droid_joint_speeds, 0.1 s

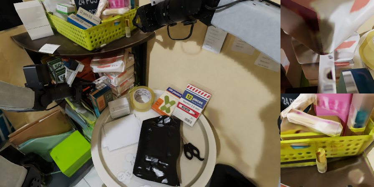R joints 35 117 124 -32 -10 -6, 464 58 346, 62 66 -42, 73 -68 1, 45. L joints 10 94 35 28 48 24, 392 256 114, 70 -63 -34, -67 -75 0, 19. Camera -28 12 534, 68 7 -73, 9 -100 -1

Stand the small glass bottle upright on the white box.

[0.01, 0.01, 0.01, -0.04, 0.04, -0.01, 0.54, 0.12, -0.28, 0.03, -0.60, 0.16, 0.21, 0.93]
